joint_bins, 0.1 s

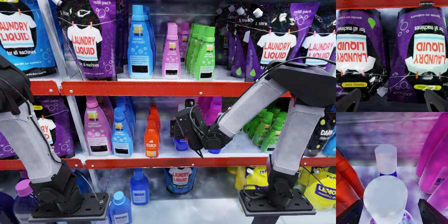R joints 65 92 32 32 56 27, 272 -50 125, 96 9 -28, 8 -100 -4, 84. L joints 95 94 82 -87 56 -78, 110 588 225, 83 -1 -56, 2 100 0, 92. Camera -326 40 519, 87 -3 -49, -3 -100 1

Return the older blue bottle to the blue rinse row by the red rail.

130 127 126 127 130 128 232 128 128 128 128 128 128 255
